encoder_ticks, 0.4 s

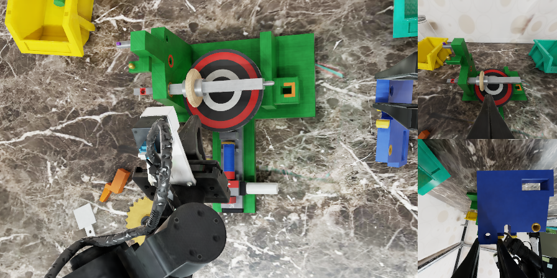R joints -4 109 88 -60 -47 89, 392 -210 143, 15 72 -68, -99 6 -16, 28. L joints -56 102 63 -7 -46 -36, 353 17 136, 88 2 -47, 2 -100 0, 0. Camera 299 -189 692, 7 32 -95, 3 -95 -32
1999,3292,3048,1364,1514,3064,28,1412,3209,2768,1974,1519,1635,0

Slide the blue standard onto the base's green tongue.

1953,3316,2958,1412,1315,3117,0,1412,3209,2768,1974,1519,1635,0
